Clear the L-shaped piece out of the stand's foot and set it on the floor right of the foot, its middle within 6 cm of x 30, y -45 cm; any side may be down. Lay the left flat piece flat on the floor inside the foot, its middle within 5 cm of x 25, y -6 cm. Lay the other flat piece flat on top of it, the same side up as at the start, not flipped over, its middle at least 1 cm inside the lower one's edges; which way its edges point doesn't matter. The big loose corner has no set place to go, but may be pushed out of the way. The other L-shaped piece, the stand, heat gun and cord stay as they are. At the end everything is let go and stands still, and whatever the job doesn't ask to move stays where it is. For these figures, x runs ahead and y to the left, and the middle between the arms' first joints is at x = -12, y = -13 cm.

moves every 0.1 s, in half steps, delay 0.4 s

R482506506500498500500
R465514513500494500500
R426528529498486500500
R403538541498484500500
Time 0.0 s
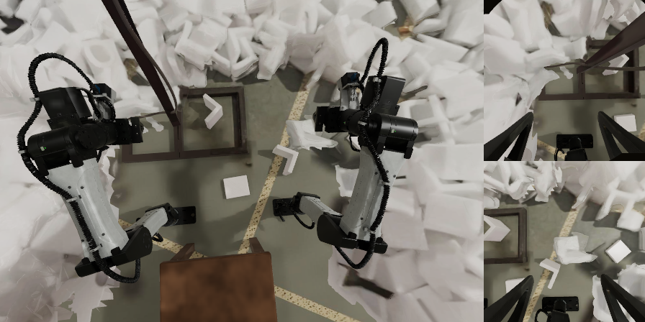C579 R573645319495586552600501508094 L421647301498590543600498509094

R378546555498478498500
R369556566498476498500
R364556572498470496492
R362556572500468496492
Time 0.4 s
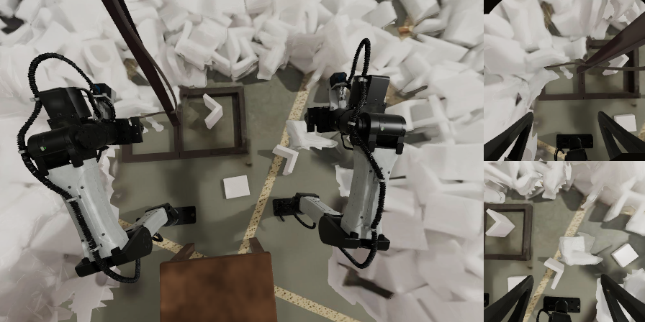C579 R564648320490586549599502517094 L421647301498590543600498509094

R358554573500464496485
R354544575504460498489
R350534577506458499484
R346532576506454501490
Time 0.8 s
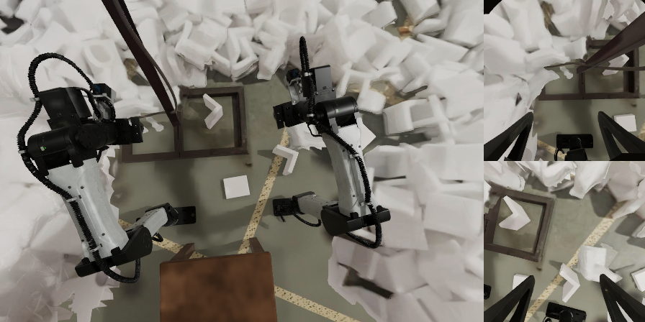C579 R540659327482589541593502537089 L421647301498590543600498509094

R345534570504452500490
R345540564504454500495
R356544553502458500500
R371548539498464500500
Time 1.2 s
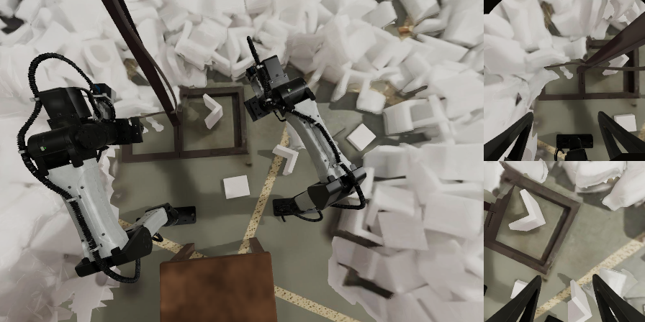C579 R516670337477592532583502556069 L421647301498590543600498509094

R396552527496474500500
R415556515492480499500
R442558501492488497500
R455558496492492499500
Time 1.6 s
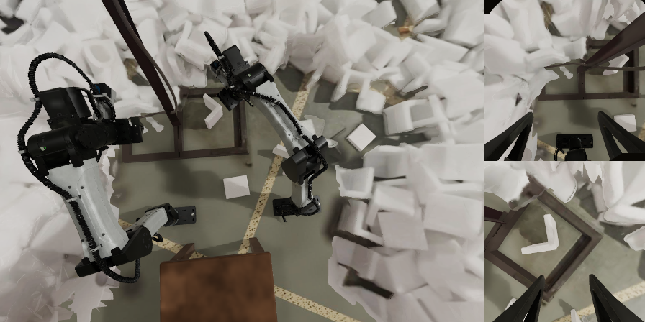C579 R491678349472591529570499572062 L421647301498590543600498509094

R475548488492494499500
R483542493494496501500
R488538495494496501500
R488530495494496501500
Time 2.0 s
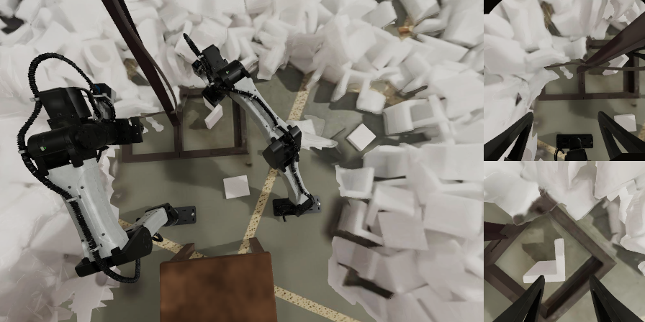C579 R478686354470591527564498577062 L421647301498590543600498509094

R488518497
R488516497
R488516495
R488516495
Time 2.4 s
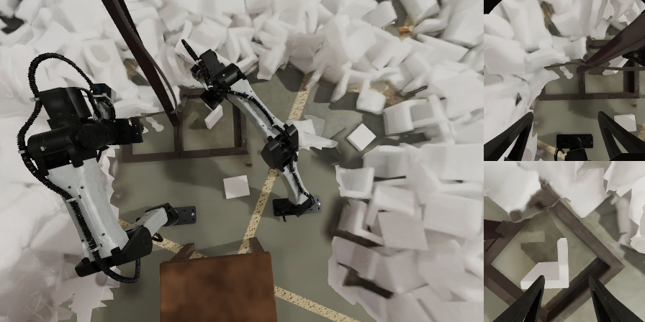C579 R477691353471592525563499578062 L421647301498590543600498509094

R488516495
R488516495
R488516495
R488516497
R490512497
R492504499
R494494499
R494492501
R496492500
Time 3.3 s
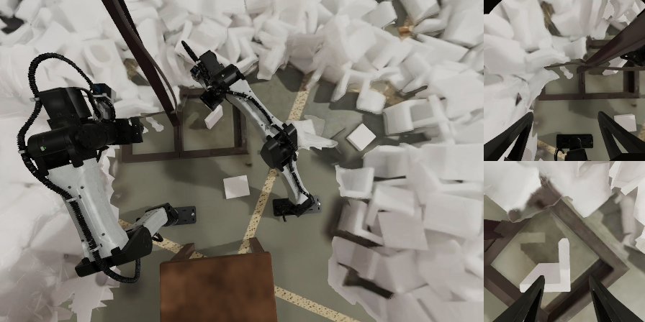C579 R476693352470593523562500578062 L421647301498590543600498509094

R496490498
R496492500
R496492500
R496492498
R496492498
R496492498
R496492498
R496492498
R496492498
R496492498
R492508503
R485524507
R481548512
R481570512500496500500
R485572507
R487564507
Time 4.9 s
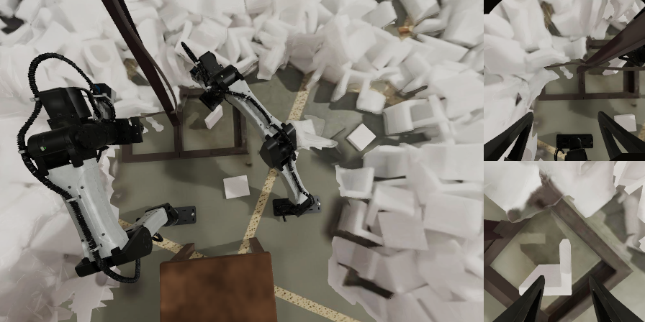C579 R475694353470592524562500578062 L421647301498590543600498509094

R485540509
R487526507
R490516505
R494512501
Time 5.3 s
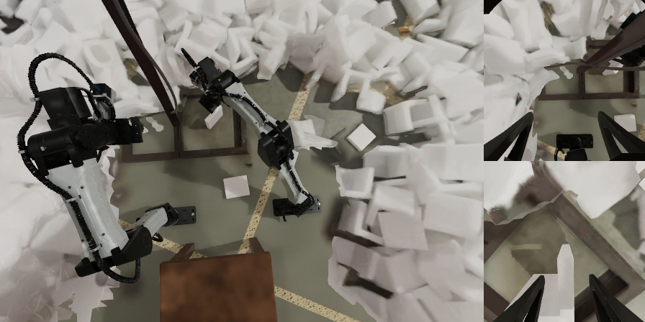C579 R474704354470593522562501579062 L421647301498590543600498509094

R496510498500498500495
R498512496498498498495
R499512494498498498492
R499512494498498498492
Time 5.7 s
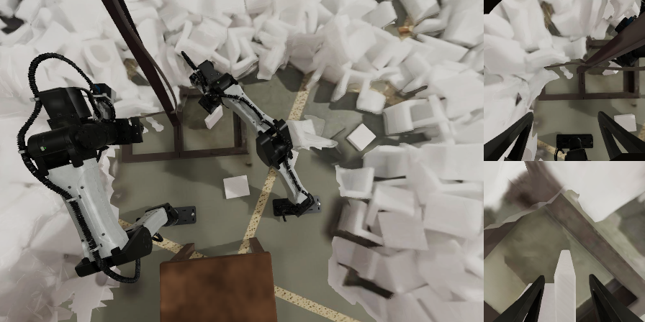C579 R472707355469592524561500579062 L421647301498590543600498509094

R499508494498498498492
R499506494498498498492
R499506494498498498492
R500506496498498500492
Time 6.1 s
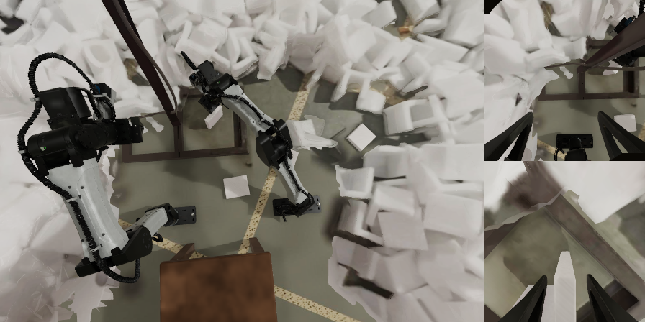C579 R472707356469592524561500579053 L421647301498590543600498509094

R500506496498498498492
R500506496498498498492
R502506496500498498492
R500504496500498500492
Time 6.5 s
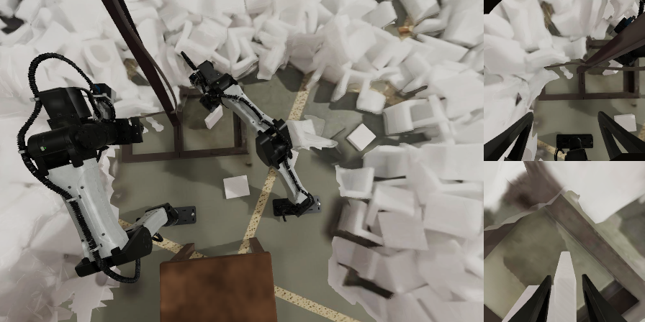C579 R472708356469592524561500579042 L421647301498590543600498509094

R500502496500498500492
R500500496500500500492
R500498496500500500492
R502498496500500500492
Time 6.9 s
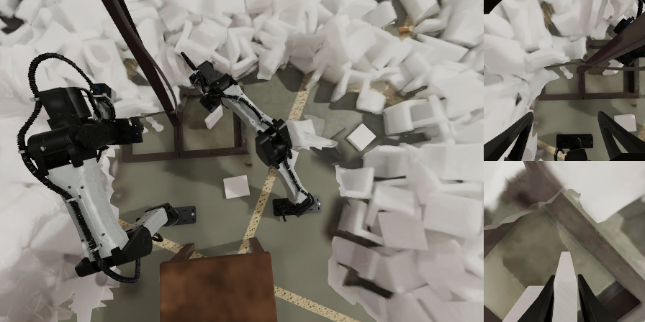C579 R472708356469592524561500579030 L421647301498590543600498509094

R502498496500498498492
R502498496500498498492
R501496494500498500493
R502496496500500500495
